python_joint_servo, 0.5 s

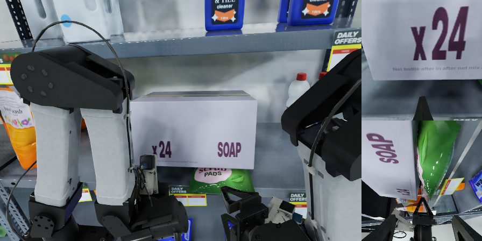R joints 106 118 12 80 74 117, 86 -34 44, 85 51 -12, -11 -4 -99, 75. L joints -86 110 13 27 -84 -66, 180 151 29, 99 4 -10, 4 -100 -5, 0. Camera -249 1 419, 89 14 -44, 13 -99 -6
right.servo_j([1.858, 2.064, 0.205, 1.400, 1.298, 2.038])
right.gripper.move(0.075)
left.servo_j([-1.496, 1.911, 0.229, 0.473, -1.466, -1.156])
left.gripper.move(0.000)

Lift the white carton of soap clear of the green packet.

right.servo_j([1.707, 2.160, 0.246, 1.475, 1.228, 1.993])
left.servo_j([-1.318, 1.970, 0.394, 0.401, -1.458, -1.164])
